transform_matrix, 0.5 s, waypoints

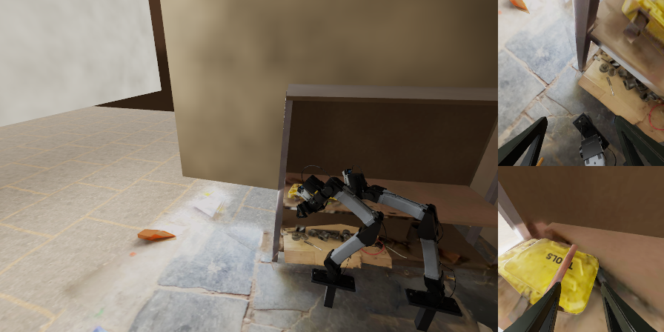R 337 215 536, 86 39 -34, 41 -91 -1, 56. L 90 393 496, 32 39 -86, 76 -65 -2, 92. Camera -971 384 1232, 87 25 -42, 28 -96 0
right matrix: 0.315 0.408 0.857 0.337 0.132 -0.913 0.386 0.215 0.940 -0.009 -0.341 0.536; gripper: 0.056
left matrix: 0.569 0.759 0.317 0.090 0.649 -0.651 0.394 0.393 0.505 -0.018 -0.863 0.496; gripper: 0.092

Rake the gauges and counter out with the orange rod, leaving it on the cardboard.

right matrix: 0.229 0.402 0.886 0.333 0.105 -0.915 0.388 0.266 0.968 0.004 -0.252 0.539; gripper: 0.050
